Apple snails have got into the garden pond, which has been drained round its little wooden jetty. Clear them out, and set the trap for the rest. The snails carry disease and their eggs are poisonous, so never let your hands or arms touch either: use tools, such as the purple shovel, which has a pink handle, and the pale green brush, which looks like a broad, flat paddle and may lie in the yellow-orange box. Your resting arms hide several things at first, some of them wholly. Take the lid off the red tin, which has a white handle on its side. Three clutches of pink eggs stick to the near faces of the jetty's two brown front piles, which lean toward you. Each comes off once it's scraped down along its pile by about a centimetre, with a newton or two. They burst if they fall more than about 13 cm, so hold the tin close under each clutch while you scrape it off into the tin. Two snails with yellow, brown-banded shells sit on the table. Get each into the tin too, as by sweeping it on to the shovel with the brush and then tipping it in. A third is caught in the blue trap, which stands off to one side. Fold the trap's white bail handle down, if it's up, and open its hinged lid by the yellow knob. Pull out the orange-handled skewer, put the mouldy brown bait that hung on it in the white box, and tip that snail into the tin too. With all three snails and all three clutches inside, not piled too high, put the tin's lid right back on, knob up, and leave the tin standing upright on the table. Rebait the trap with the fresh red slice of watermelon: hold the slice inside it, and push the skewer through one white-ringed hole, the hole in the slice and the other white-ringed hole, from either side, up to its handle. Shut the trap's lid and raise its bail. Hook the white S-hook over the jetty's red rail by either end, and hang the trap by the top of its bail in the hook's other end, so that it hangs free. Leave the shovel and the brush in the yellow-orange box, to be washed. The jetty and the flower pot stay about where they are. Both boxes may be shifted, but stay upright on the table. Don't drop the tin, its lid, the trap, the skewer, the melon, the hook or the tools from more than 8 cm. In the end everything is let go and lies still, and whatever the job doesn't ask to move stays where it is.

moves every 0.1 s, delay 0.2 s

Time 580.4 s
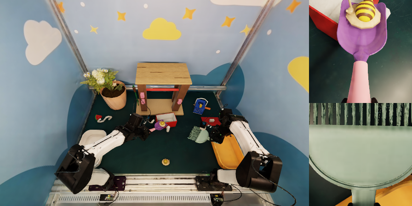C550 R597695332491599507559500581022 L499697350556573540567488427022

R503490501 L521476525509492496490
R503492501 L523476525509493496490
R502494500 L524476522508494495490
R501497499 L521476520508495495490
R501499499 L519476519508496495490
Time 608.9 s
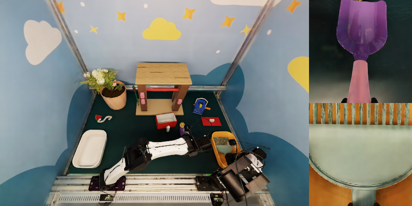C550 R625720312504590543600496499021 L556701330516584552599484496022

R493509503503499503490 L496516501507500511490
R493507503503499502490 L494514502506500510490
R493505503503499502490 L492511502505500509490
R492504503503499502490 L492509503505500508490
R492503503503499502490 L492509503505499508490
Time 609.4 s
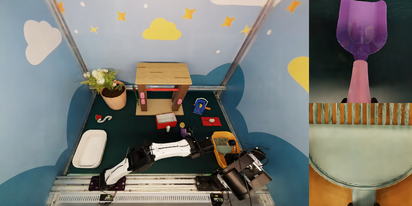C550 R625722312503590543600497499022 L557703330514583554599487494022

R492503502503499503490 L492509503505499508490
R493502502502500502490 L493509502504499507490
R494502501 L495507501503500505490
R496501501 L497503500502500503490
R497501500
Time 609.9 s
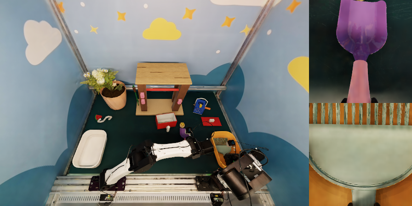C550 R624722312503590545600498499022 L556706330508582557600494494022

hold
hold
hold
hold
L502509504497500499490
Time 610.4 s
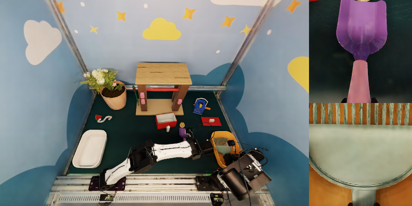C550 R624722312502589545600498499022 L555706331507581558600495494022

L503517508495500499490
L504521510494500499490
L503523510493500499490
L503515507494500498490
L504507503495501497490
L505503504496501497490
L504502508497501498490
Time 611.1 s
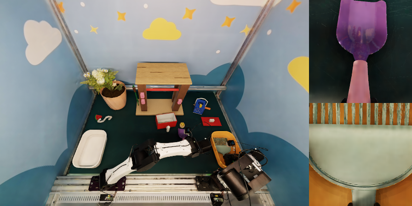C550 R623722312502589545600498499022 L555712334506583555600496495022

L503502516497500498490
L502502522498500498490
L502503525498500498490
L502503525498501498490
L504502524498501498490
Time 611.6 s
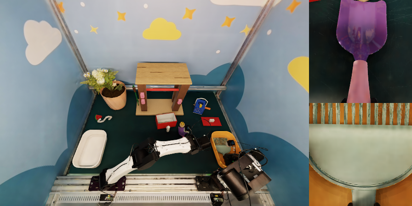C550 R623722312502589545600498499022 L555712339506583555600496495022

L505501523498501497490
L505501524498501497490
L504502524498502497490
L504502524498502498490
L504502524498502498490
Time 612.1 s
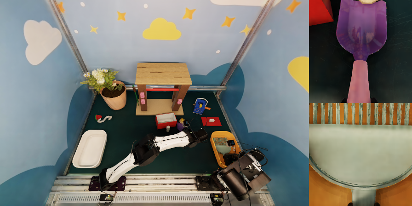C550 R623722312502589545600498499022 L555712349506583556600496495022

L505501524498501497490
L503502523498501498490
L502502523498501498490
L501502523497501499490
L500502524497501499490
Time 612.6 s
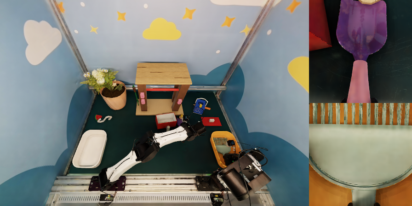C550 R623722312502589545600498499022 L556712359507582557600495495022

L500502525
L499502519
L499502514
L500502510
L500503509
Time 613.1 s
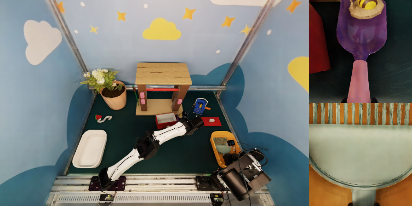C550 R623722312502589545600498499022 L556712365506583556600496494022

L500504506503500497490
L500504503507500496490
L499498499511500495490
L499487496512500494490
L499469492510499493490
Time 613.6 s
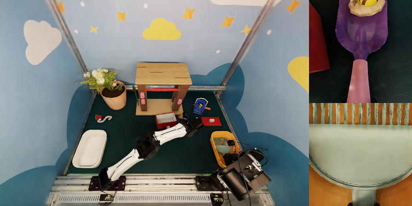C550 R623722312502589545600498499022 L556716364506580560600498493022

L499453489508499494490
L500439488507499493490
L500430486507499492490
L489431486509498494490
L479437488510498496490
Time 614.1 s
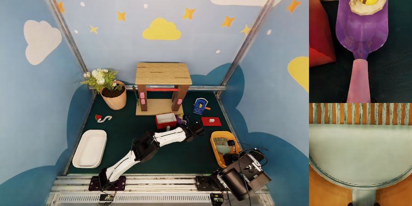C550 R623722312502589545600498499022 L555709360507575565600498491022

L469451490510498498490
L467462492509498498490
L472468495508498497490
L485472499507499495490
L492476496504499493490
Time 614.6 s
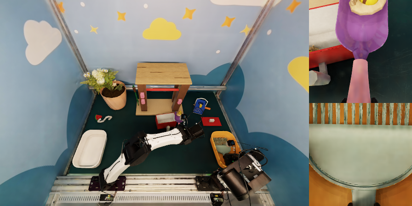C550 R623722312502589545600498499022 L544696354504570571600503492022

L494479493501500492490
L492482491499500492490
L493482491498499491490
L496482491498499490490
L497484490497499490490
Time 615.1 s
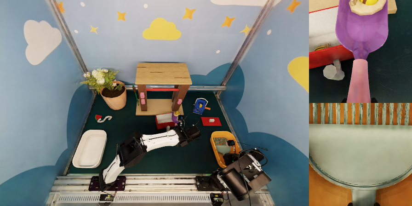C550 R623722312502589545600498499022 L540695352503569572600504492022

L497486489496500490490
L497487489496500490490
L498486491497500491490
L501485493498500491490
L502485495498500491490
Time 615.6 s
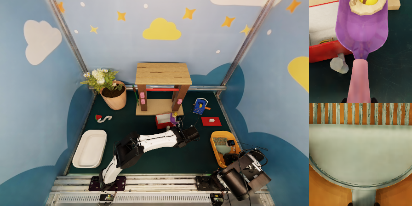C550 R623722312502589545600498499022 L538695349504571570600501493022

L502486495498500492490
L502485496499500492490
L501485496499500492490
L502486497500500493490
L502491499500500495490
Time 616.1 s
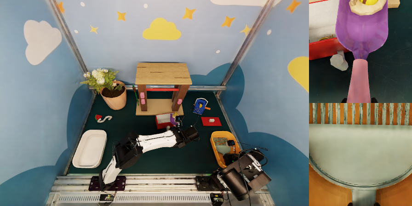C550 R623722312502589545600498499022 L538694348506572569600498493022

L502498500
L501504500
L500504500
L500503500
L500503500
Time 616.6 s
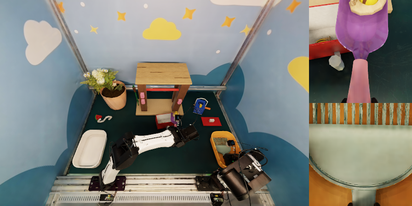C550 R623722312502589545600498499022 L538691348510571569599493493022

L500503500
L499503500
L500503500
L500503500
L499503500
L500502500
L500503500
L500502500
L499502500
L499502501
L499502501
L499502501
L499502501
L499502501
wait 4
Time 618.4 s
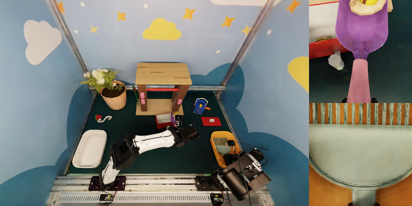C550 R623722312502589545600498499022 L539691348510572569599493493022

L497496501495500495490
L495493502491499490490
L493489502487499485490
L492481503485499480490
L495471502485499476490
L500467500485499474490
L502469498485500474490
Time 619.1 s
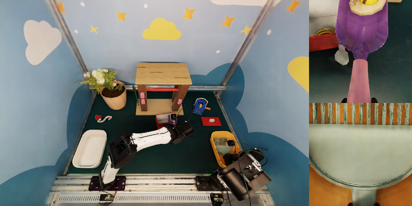C550 R623722312502589545600498499022 L534693349515580559599483498022

L502473497485501475490
L501474497484501475490
L501472497484501475490
L502470497485501474490
L503469496485501474490
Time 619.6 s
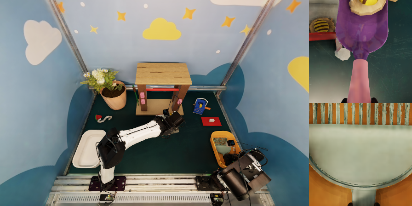C550 R623722312502589545600498499022 L530689351532584544592461507022

L505470496487500475490
L507471497489499477490
L508473497490498478490
L508474498491497479490
L508473499492497480490
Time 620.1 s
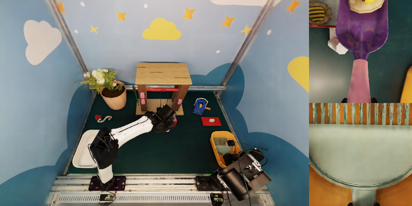C550 R623722312502589545600498499022 L528686351547582532582446520022

L507472500492496480490
L507471501493496480490
L506471501493496480490
L506470501493496480490
L506470501493496480490
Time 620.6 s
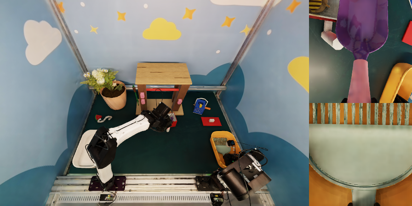C550 R623722312502589545600498499022 L528686353555579528571438534022

L506471500492496480490
L506471500492496480490
L505471500493496480490
L505471499493496480490
L505471499493497480490
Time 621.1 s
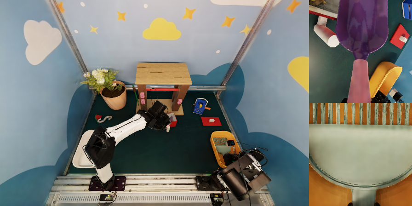C550 R623722312502589545600498499022 L528684354564573525558433547022

L506471499492497480490
L506471498492497480490
L506471497492498480490
L506472495495500484490
L507473493497502487490
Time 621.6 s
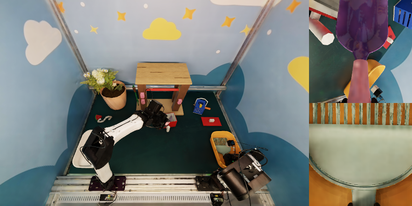C550 R623722312502589545600498499022 L527683357571566526542431559022

L507474492499503489490
L506475492500504490490
L505477492501504491490
L505477492501504492490
L504479494502504493490
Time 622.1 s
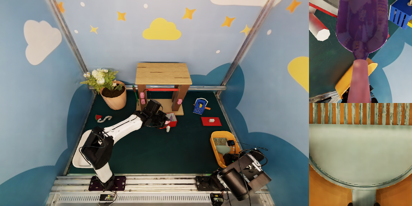C550 R623722312502589545600498499022 L528682357574563524537431562022

L503485497502503495490
L502492500501501497490
L500498501
L499501502
L499502502
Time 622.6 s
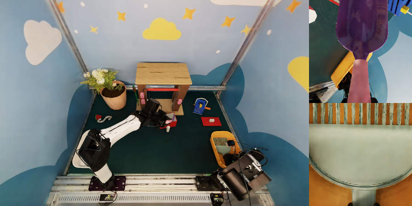C550 R623722312502589545600498499022 L529676355579557522535428560022

L499502502
L499502501
L499502501
L499502501
L499502501
L499502501
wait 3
R501500500500500500514 L498486500501500501490
R500500500500500500505 L497471499501501502490
L497465499
R500494499500500500508 L484464496508506504490
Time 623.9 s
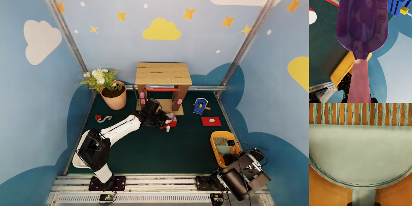C550 R623722312502589545600498499030 L528676355578559522535430562022

R502488498500500500511 L469475490513511508490
R502488498501500499507 L471488489510510508490
R504475497 L469491486512513509490
R504465495 L468494482514517511490
R502455495 L461495480516519513490
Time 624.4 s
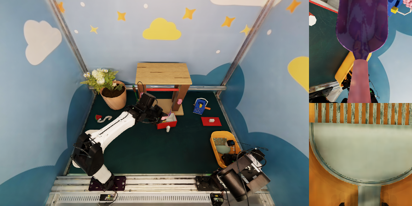C550 R622720311500590544600499500037 L520665355576560525543425551022

R496451495501499498500 L456494479517521514490
R491467496 L470497481512517510490
R479475503501497499514 L476500482509516509490
R470480510502496496514 L479501482508516509490
R466476516503496491507 L475500483509515509490
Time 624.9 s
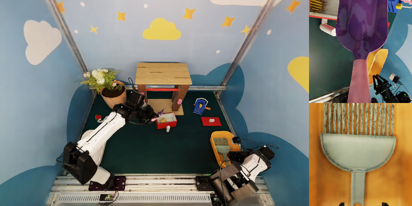C550 R623705310505589546600494501044 L506662351571566525560425529022

R476482511502500493500 L480497485508513506490
R479487508501503494512 L481494485509513506490
R479488509500505494512 L480496485509514507490
R475482515502503490507 L476497485509514508490
R485483511503506491500 L481497487507512506490
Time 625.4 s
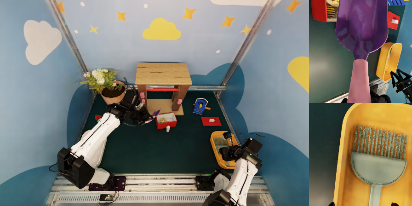C550 R609698317508586551597483514062 L497662348567570524569429513022

R489483512506510492500 L482495487508513506490
R489482515508512492500 L482494489509514506490
R479478522511508491500 L479493490510514507490
R489478520512510493500 L485492491508512505490
R491481524515513497500 L487489492509513505490
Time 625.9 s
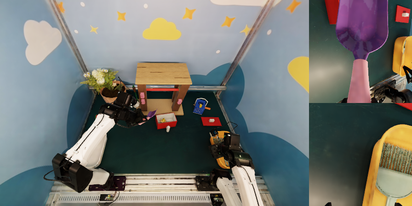C550 R594696320510584553593474525062 L488662346563574524577436499022

R488485528518513500500 L487489495510514506490
R475488531520509502500 L483489497511514507490
R481490527517509503500 L488490497509512505490
R481495526517510506500 L489492498509512506490
R478497528519509508500 L488492499510513507490
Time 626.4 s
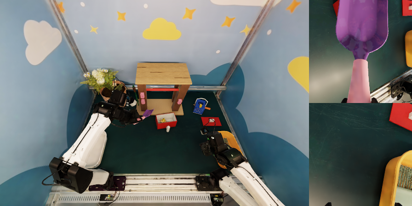C550 R583695325510579561592470524062 L482660346560576526580443483022

R469501529520506510500 L486491502511514508490
R475498526518506509500 L488493502509511507490
R474494529519507511500 L489495503509511507490
R470493531521507513500 L488497504508512508490
R463496532522505514500 L485495506510513509490
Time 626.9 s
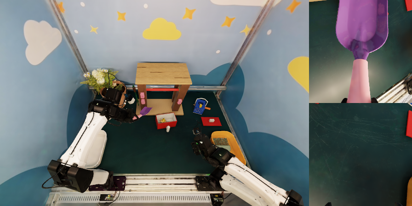C550 R573700330507573568594473519062 L477657347557577528581452467022

R472494527519505512500 L489496505508511507490
R471490529520505514500 L490498504507512507490
R467488531522505515500 L489499504507512508490
R460491532523504516500 L486497506509513509490
R468489527520504514500 L490497505507511507490
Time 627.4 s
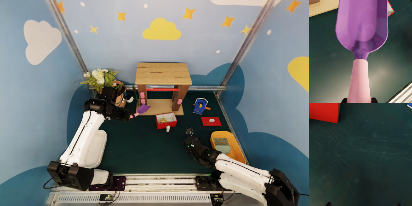C550 R561706336499565576596479518062 L471656350554578531581463454022

R468486528521504516500 L490497505507511507490
R464482530523504518500 L489498505508512508490
R461487530523503518500 L487498506509512508490
R469486524520503516500 L490498505507511507490
R473479523520504517500 L492497505506510506490
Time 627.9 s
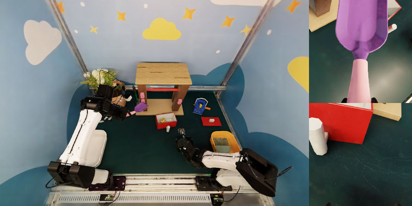C550 R547713342493555583597484520062 L466654352550579535578477442022

R475475522519504516500 L493496504505510505490
R477480520517504514500 L493498504504509505490
R479480519515504513500 L495499503503508504490
R481478518514503513500 L497500502502507503490
R483477516513503512500 L498499502502506503490
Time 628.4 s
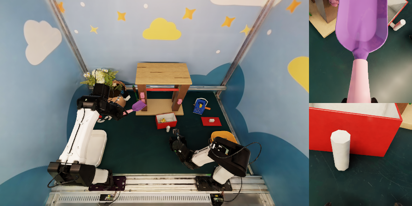C550 R539716346487545588598490519062 L462653354548579538574487434022

R486479514512503510500 L498499502502505502490
R488482513511503509500 L499499502501505502490
R489484512510503508500 L498499502501504502490
R489485512509503508500 L499498502501504502490
R491484510509503507500 L499499502500504501490
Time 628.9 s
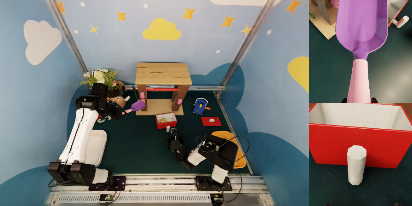C550 R534715349484539591598495519062 L461653354547579538571491430022

R494483509508504507500 L500499501500503501490
R497483507507504506500
R499484507506504505500 L502500500
R499485506506504505500 L502500500
R499485506506504505500 L502500500
